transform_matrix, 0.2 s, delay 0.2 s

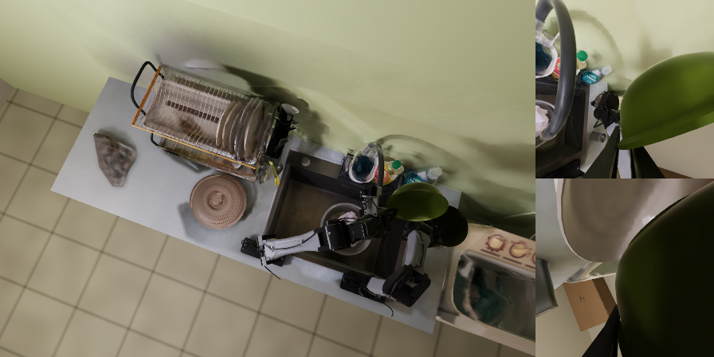R 273 -432 156, -5 -86 -51, 81 -33 48, 14. L 254 -121 478, 67 -65 -37, -6 -54 84, 14. Camera -6 209 1535, 21 7 -97, 33 -94 0
right matrix: 0.581 0.812 -0.052 0.273 0.391 -0.334 -0.858 -0.432 -0.714 0.478 -0.511 0.156; gripper: 0.014
left matrix: 0.741 -0.063 0.668 0.254 0.537 -0.541 -0.647 -0.121 0.403 0.838 -0.367 0.478; gripper: 0.014

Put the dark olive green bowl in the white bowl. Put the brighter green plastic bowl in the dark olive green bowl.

right matrix: 0.585 0.809 -0.055 0.272 0.376 -0.331 -0.865 -0.432 -0.718 0.486 -0.498 0.160; gripper: 0.000
left matrix: 0.739 -0.068 0.670 0.254 0.541 -0.533 -0.651 -0.121 0.402 0.843 -0.358 0.482; gripper: 0.000
